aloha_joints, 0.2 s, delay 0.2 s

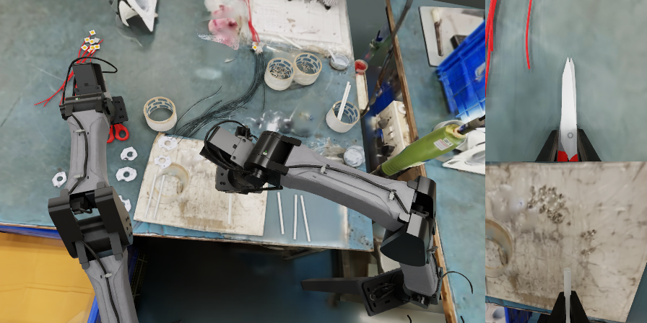R joints 48 131 119 -66 6 64, 343 48 89, 21 9 -97, -28 -95 -15, 5. L joints 0 158 145 -47 -1 -2, 640 317 14, 50 2 -86, 4 -100 0, 20. Camera 141 162 755, 34 -21 -92, -27 -96 12
[0.008, 2.751, 2.538, -0.816, -0.014, -0.041, 0.21, 0.839, 2.285, 2.081, -1.146, 0.103, 1.125, 0.06]

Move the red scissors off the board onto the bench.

[0.015, 2.784, 2.509, -0.779, 0.019, -0.022, 0.00, 0.839, 2.467, 2.177, -1.213, 0.165, 1.211, 0.03]
